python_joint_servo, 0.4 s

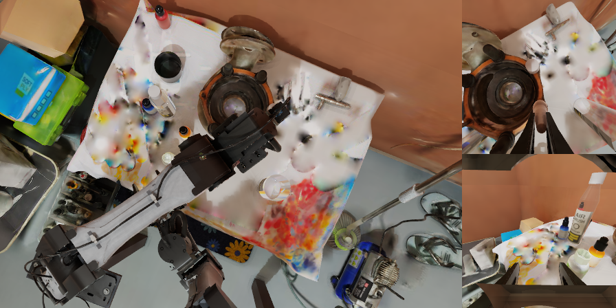R joints 61 127 44 74 10 1, 274 167 71, 63 77 -14, 78 -63 1, 58. L joints -33 121 109 -49 -4 0, 446 -17 151, 45 -20 -87, -52 -85 -7, 16. Camera 314 -15 972, 9 3 -100, 35 -94 1
right.servo_j([1.057, 2.210, 0.772, 1.290, 0.169, 0.019])
right.gripper.move(0.058)
left.servo_j([-0.579, 2.116, 1.908, -0.861, -0.075, 0.002])
left.gripper.move(0.016)

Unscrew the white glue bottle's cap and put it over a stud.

right.gripper.move(0.059)
left.gripper.move(0.035)
